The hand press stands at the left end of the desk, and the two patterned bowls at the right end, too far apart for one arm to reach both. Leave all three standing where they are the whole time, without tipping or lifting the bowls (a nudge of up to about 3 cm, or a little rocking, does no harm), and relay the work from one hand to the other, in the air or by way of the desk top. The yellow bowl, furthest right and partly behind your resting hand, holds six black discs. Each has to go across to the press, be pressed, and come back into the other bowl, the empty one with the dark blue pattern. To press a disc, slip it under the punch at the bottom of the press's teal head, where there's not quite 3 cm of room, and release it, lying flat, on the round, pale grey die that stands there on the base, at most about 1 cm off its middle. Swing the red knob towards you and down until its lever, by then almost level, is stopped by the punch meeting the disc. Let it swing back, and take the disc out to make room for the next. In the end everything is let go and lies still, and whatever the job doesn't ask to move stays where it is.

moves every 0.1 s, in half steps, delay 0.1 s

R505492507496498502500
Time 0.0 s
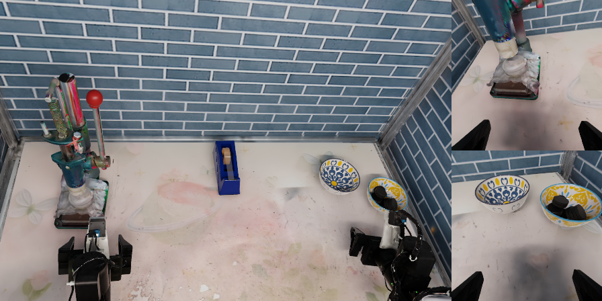C550 R625708366504547588600501495096 L457701345479540589598513517096

R510484515490498503500
R521466531481496504500
R527444543477492505500
R531440548469490508500
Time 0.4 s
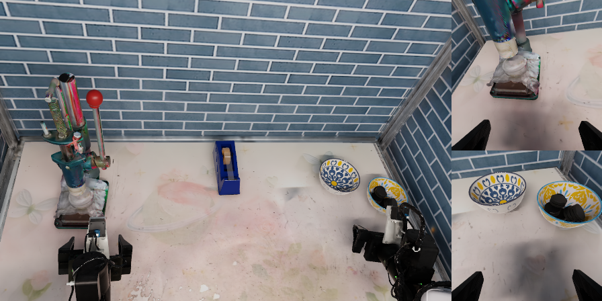C550 R629704370503552585600502495096 L457701345479540589598513517096

R530458540459486509500
R527488529450484512491
R525516523442484513491
R524542517440484513486
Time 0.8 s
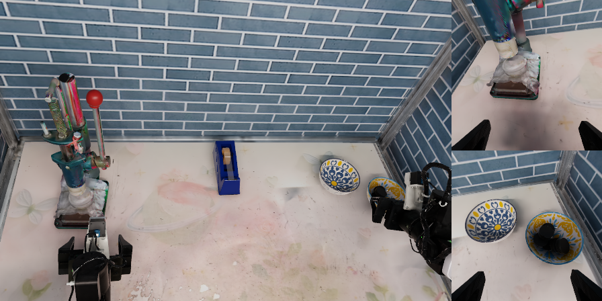C550 R637693382499562578600505497088 L457701345479540589598513517096

R520544516440484513491
R520538514446484514488
R520530514450484514492
R519526508454486515488
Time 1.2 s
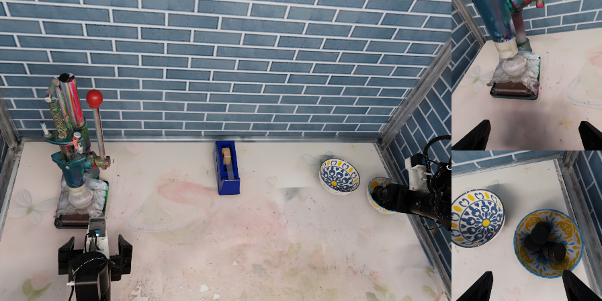C550 R643696390492579561600509501071 L457701345479540589598513517096

R515526506456486515492
R512524501458488513490
R510524499458488513494
R508522497460490513492
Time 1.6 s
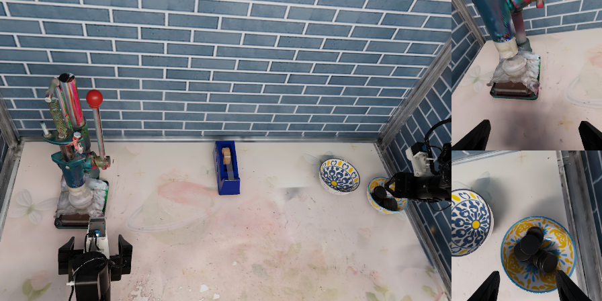C550 R647698396487587548599513503058 L457701345479540589598513517096

R509520495462490514494
R505522489464492514493
R504522486466492514495
R496528483468494512500
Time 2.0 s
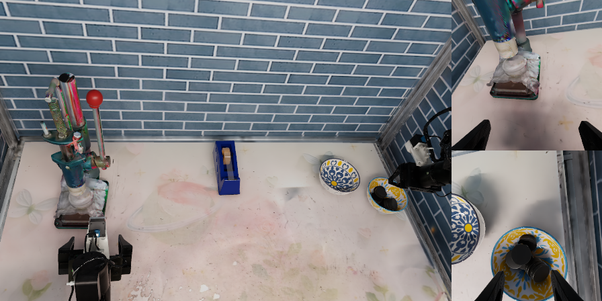C550 R651699402484591538599516504049 L457701345479540589598513517096

R490534485473494511500
R480544482477496511500
R474548485481496510500
R476536485485496508500
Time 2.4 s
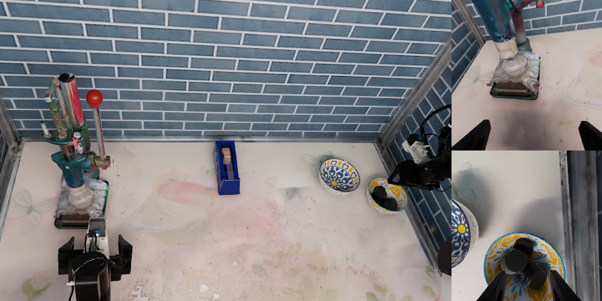C550 R652704403482593531598518504049 L457701345479540589598513517096

R481522488489498507500
R483512490491498507500
R485506490493498505500
R487506490493498505500
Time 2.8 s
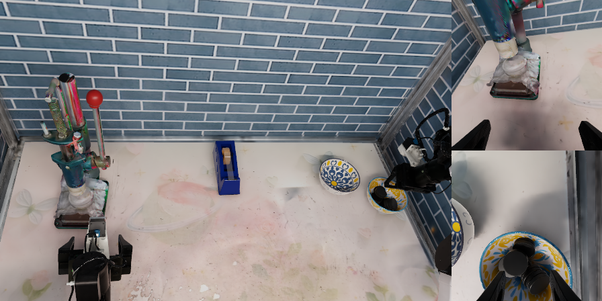C550 R651706403481594529598518504049 L457701345479540589598513517096

R485508488493498507500
R487508490493498505500
R489506493495498505500
R493502495
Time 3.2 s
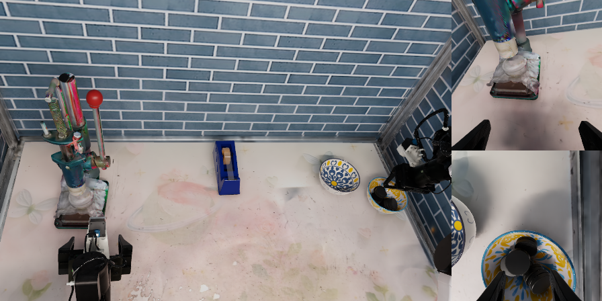C550 R650706402479594527598520504049 L457701345479540589598513517096

R496500498
hold
hold
hold
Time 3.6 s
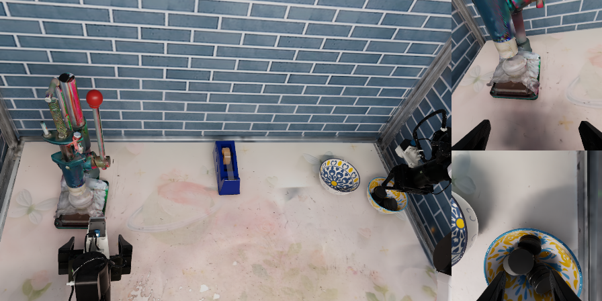C550 R649707401478594526598522504049 L457701345479540589598513517096

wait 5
R496502500
R488504499
R484512498
R480514498
R485496504
R491486507508502497500
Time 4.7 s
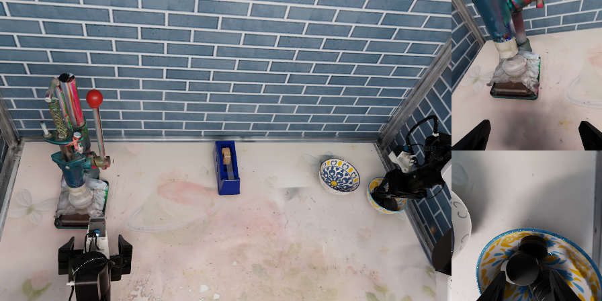C550 R646714400477595522597523505049 L457701345479540589598513517096

R497476510508502497500
R497482506508504497500
R498480504506504497500
R496484504506504497500
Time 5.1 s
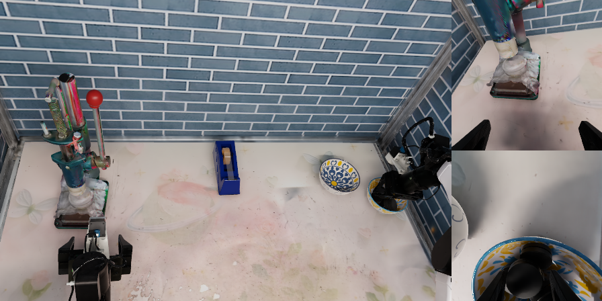C550 R646716401477594524597522506049 L457701345479540589598513517096

R496484504504502496500
R496488502
R496486500
R496486498
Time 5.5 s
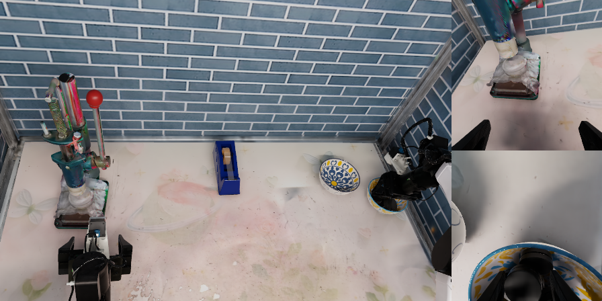C550 R646716402477594525597522506049 L457701345479540589598513517096

R494486497
R494486497
R494484497
R495484495
R496484498
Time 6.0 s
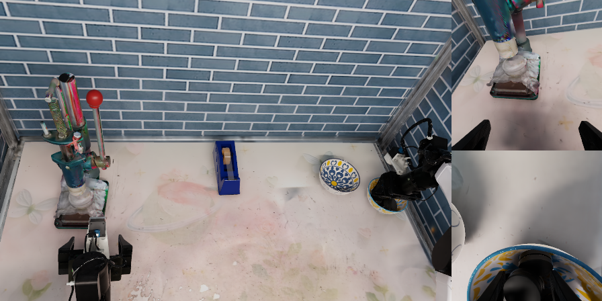C550 R646716402477594525597522506049 L457701345479540589598513517096

R498484498
R502486500
R506488499
R508492499
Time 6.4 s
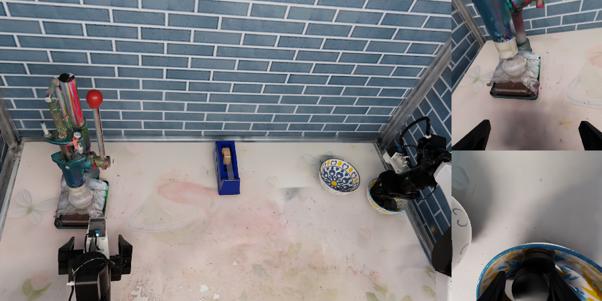C550 R645715402478594526598521506049 L457701345479540589598513517096

R506496499
R504500498
hold
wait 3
R500502500500500500472
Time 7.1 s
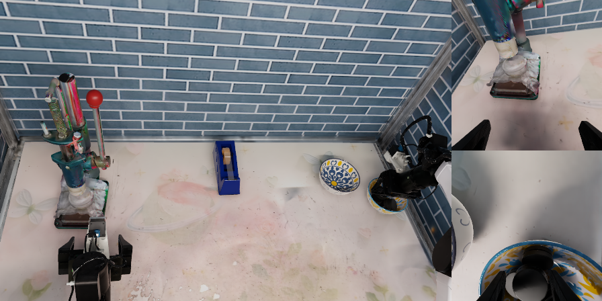C550 R645714402479594526598521505049 L457701345479540589598513517096

R500502500502500500472
R500502500502500500486
R500502500500500502488
R500502502500500502488
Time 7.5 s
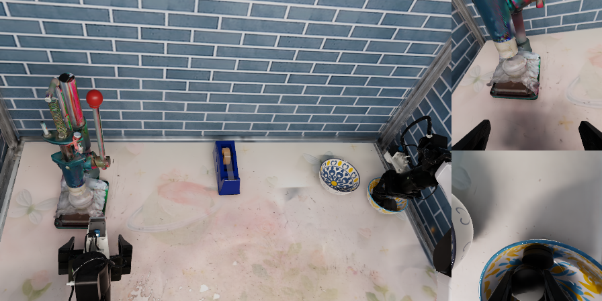C550 R645714401479594526598521505034 L457701345479540589598513517096

R500500502500500502488
R502482502
R506464501
R508438497506498499490
R509428491510498499490
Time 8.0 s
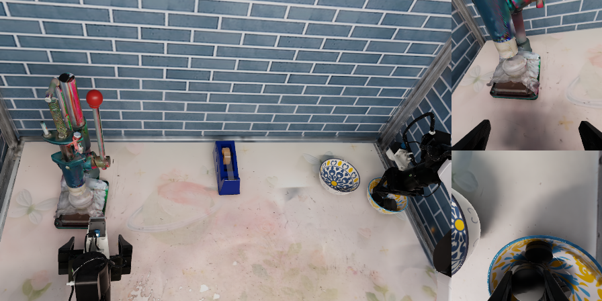C550 R645708402479594528598520506034 L457701345479540589598513517096

R515440461509488493490
R521440442513478489490
R526454435514470486490
R531464445518466482490
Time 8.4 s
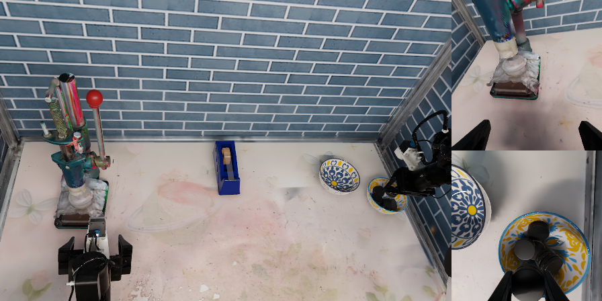C550 R647700392480594528598517512034 L457701345479540589598513517096

R526480465518470484490
R519492476514474487490
R511496493511482491490
R508498503509488493490
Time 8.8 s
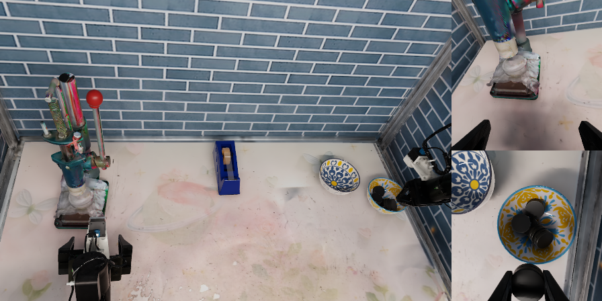C550 R650698386482594530597511524034 L457701345479540589598513517096

R505496507506492497490
R505494507506494497490
R504494504506496499490
R504494504506496499490
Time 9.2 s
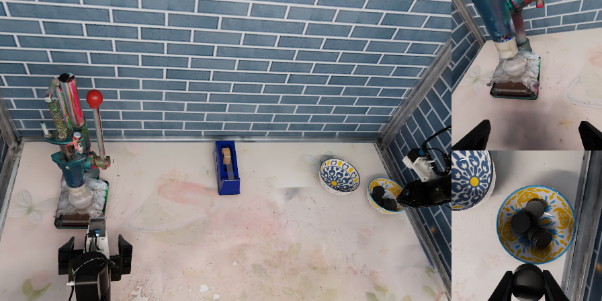C550 R650698387482593531596510526034 L457701345479540589598513517096

R504496504
R502496502
hold
hold
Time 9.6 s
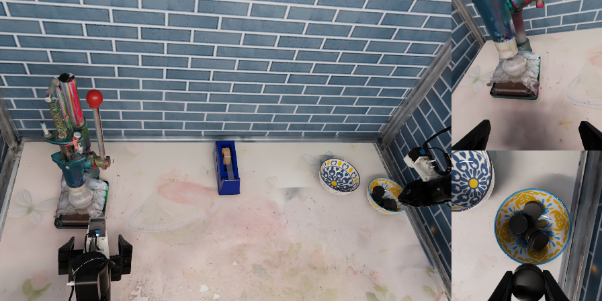C550 R651698387483593533596508528034 L457701345479540589598513517096

hold
hold
hold
hold
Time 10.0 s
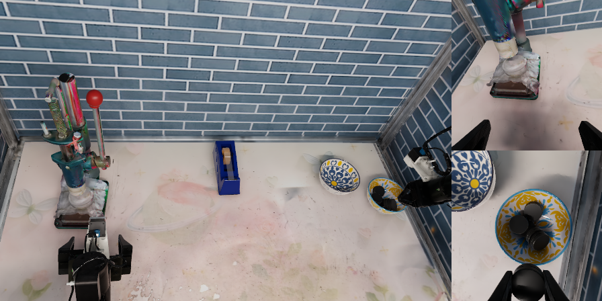C550 R651698387482593533596509528034 L457701345479540589598513517096

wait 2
R487500494500504500490
R473498491500508500490
R440494483500518500490
R416490482502526498490
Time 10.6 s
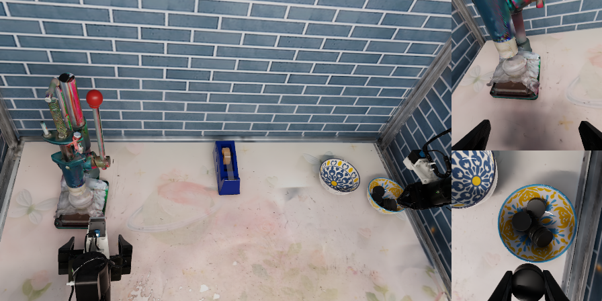C550 R648698384482593533596510525034 L457701345479540589598513517096

R382488476504536496490
R368486474507546495490
R366488474509556493490
R368488476511562493490
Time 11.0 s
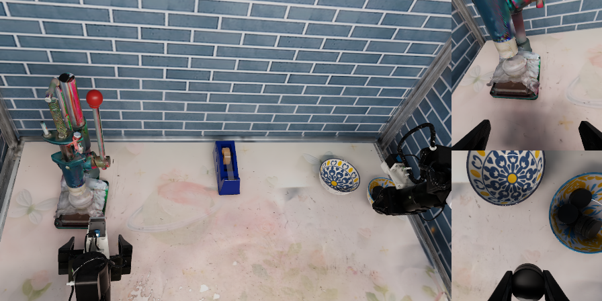C550 R623696376486593534599510514034 L457701345479540589598513517096

R374492477511566493490
R378496474509570495490
R383504468509572495490
R384512462511574493490
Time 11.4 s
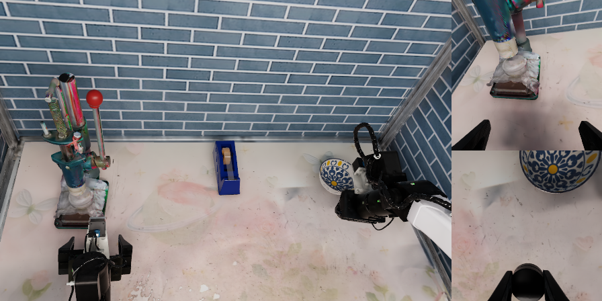C550 R596695370494592538599509493034 L457701345479540589598513517096

R389522453511574493490
R391532447509574491490
R396548445507576489490
R397554448507576489490
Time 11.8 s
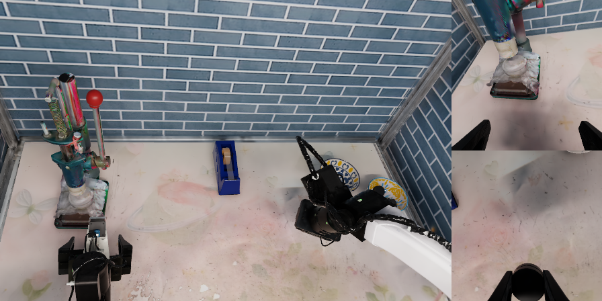C550 R572697359504591540594510469034 L457701345479540589598513517096

R402552446510572487490
R408548447512570487490
R419544450512566485490
R431544452512562485490
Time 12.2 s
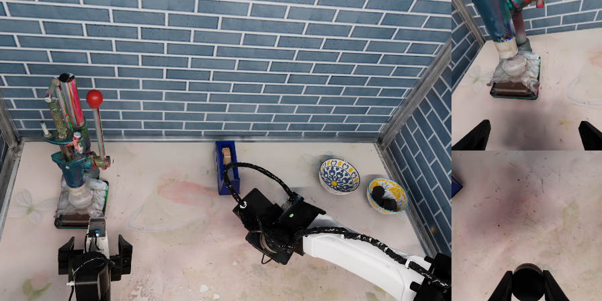C550 R549705349513591538583511445034 L457701345479540589598513517096

R451544456510554481490
R466544460509546479490
R491556473509534479490
R510568483509524477490
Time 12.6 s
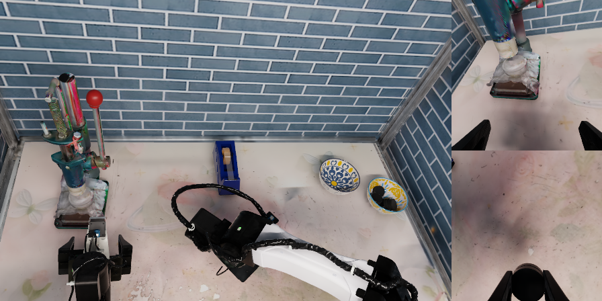C550 R535710342520591536569513429034 L457701345479540589598513517096

R527572493507516477490
R528572501507510477490
R528558505507506479490
R523544509508504481490
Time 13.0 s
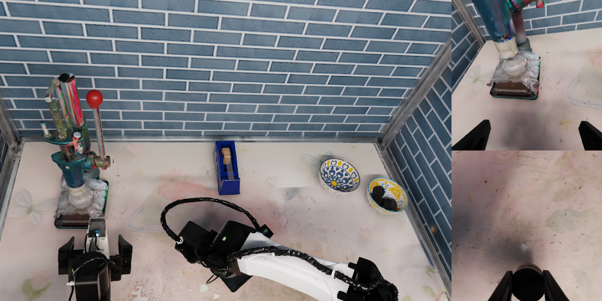C550 R535717340524591534565510425034 L457701345479540589598513517096

R521532509508502483514
R521528509508502481514
R523526507508502481510
R523524507508500481500
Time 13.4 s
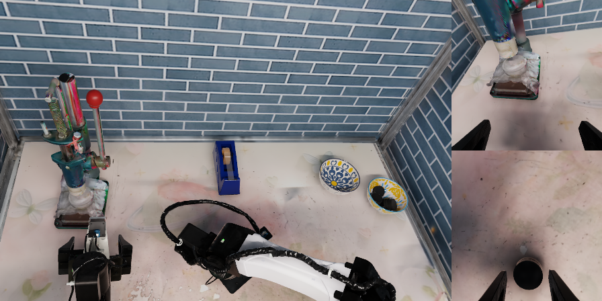C550 R535718340524591534565511425046 L457701345479540589598513517096

R523522507506500483500
R520514504504500486500
R512506501503500490500
R508500499501500494500
